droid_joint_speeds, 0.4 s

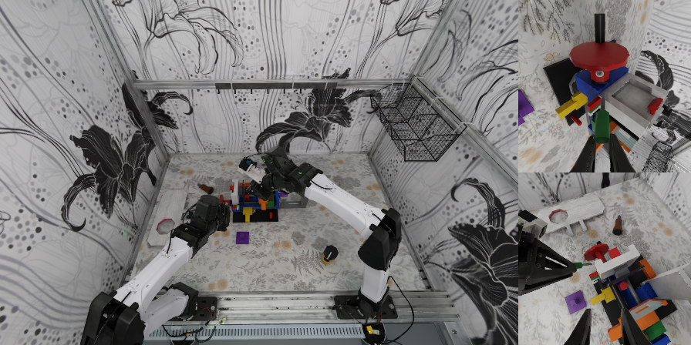R joints 45 109 107 -44 -14 -13, 335 85 255, 31 64 -70, 90 -44 0, 31. L joints -24 60 38 -17 0 -108, 300 180 163, 72 -29 -63, 66 3 75, 11. Camera -129 58 895, 64 0 -77, -1 -100 -1

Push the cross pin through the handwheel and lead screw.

[0.00, 0.00, 0.00, 0.00, 0.00, 0.00, 0.68, 0.01, 0.04, 0.00, 0.04, 0.00, 0.00, 1.00]
